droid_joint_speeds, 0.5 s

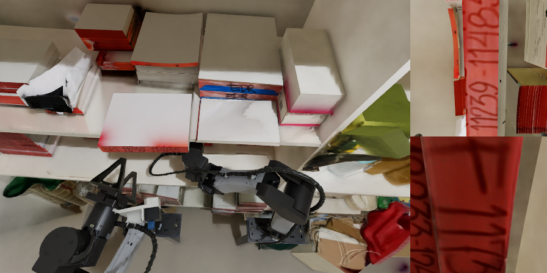R joints 65 100 49 50 61 -92, 311 90 231, 100 7 -1, 1 6 100, 35. L joints -19 8 69 -61 -5 90, 70 222 409, 97 -24 -1, -1 0 -100, 82. Camera -96 39 887, 48 1 -87, 5 -100 1

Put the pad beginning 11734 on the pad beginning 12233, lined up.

[0.00, -0.01, 0.00, -0.03, 0.00, 0.00, 1.00, 0.00, 0.00, 0.00, 0.00, 0.00, 0.00, 0.12]
